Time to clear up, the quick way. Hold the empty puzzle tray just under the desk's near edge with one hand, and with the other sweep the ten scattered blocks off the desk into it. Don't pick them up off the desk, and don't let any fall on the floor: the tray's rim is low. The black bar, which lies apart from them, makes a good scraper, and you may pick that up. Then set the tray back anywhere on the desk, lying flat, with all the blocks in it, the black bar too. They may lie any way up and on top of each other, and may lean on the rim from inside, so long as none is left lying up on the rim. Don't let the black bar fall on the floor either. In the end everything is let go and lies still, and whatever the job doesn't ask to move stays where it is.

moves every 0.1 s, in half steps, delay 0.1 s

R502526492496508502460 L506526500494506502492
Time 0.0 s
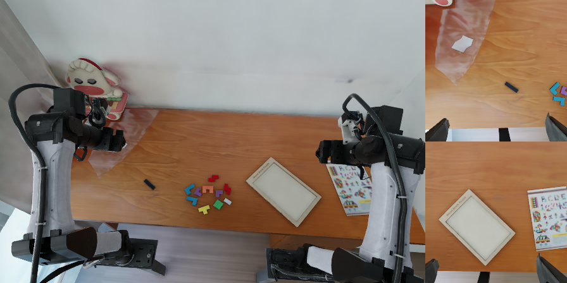C555 R595647341502587550600500494092 L420650352505588548600499491092

R503552484494518502460 L512552497490514505492
R505570474492526502467 L518572497486520507500
R506570468494530502485 L520574497486524509500
R504570468494532502493 L520570495488526509500
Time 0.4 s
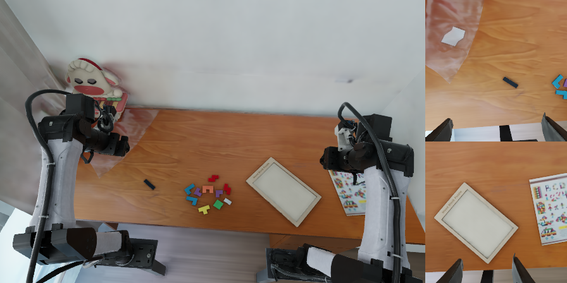C555 R596658338504589545599502486042 L422660352507591540599498485085

R506572470494532502500 L518570495489526511500
R506574470494534502500 L518572495489526511500
R506574470494534502500 L518574495489526511500
R505546480496526500500 L512548497492518508500
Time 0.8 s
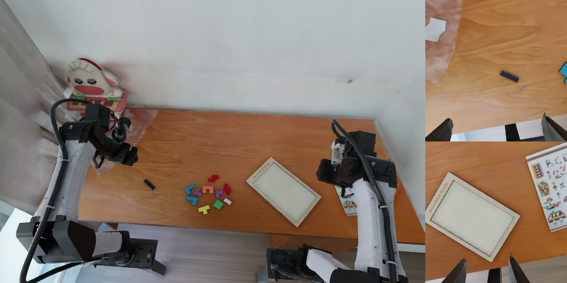C555 R596672333509592539596503471038 L426673351509595531596500473085

R507546480496526500500 L512552499490518509500
R507554480496528500500 L512562503488520509500
R506572472494530502500 L516582499482524509500
R505546482498524500500 L510558497488518507500
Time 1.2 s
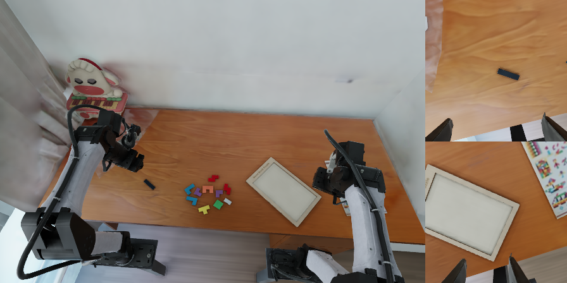C555 R597682329512594533591503459038 L429683351508597524593501463085

R507546482498524500500 L512556497490520507500
R507554482498526500500 L514560501490522509500
R506572472492530500500 L518578497484526509500
R505548480494524500500 L510558495486518507500
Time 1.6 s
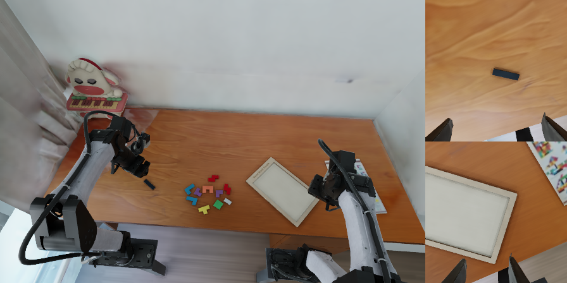C555 R597693325514595527585502448038 L431694350507598516589501454085

R507544482496524500500 L508554498488518507500
R507546486498522498500 L510550503492518506500
R507554480496522500500 L512558499488518507500
R507546482496520498500 L510552495488516507500
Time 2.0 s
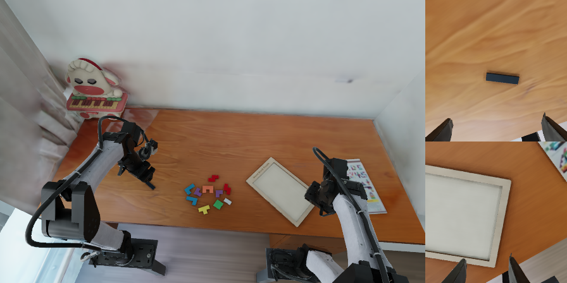C555 R598702322515596522579501439038 L433704350505600508584500446085

R507534488498518498500 L508538498492514504500
R507528490498516498500 L506530500494512504500
R506524492498514498500 L504526502496510504500
R506522492496510498500 L504524502496508504500
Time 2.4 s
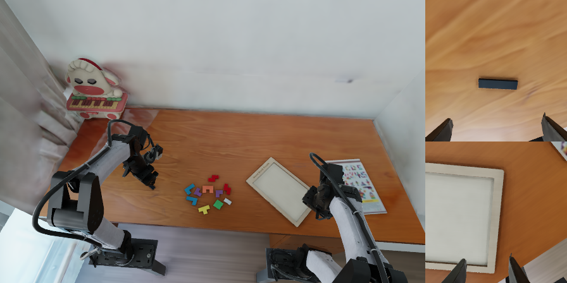C555 R598708320516597519574501433038 L435710349503600503581499441085

R506520494498510498500 L504522500496508502500
R506520494498508498500 L504520500496508502500
R506518494498508498500 L504520500496508502500
R506518494498508498500 L504520500496508502500
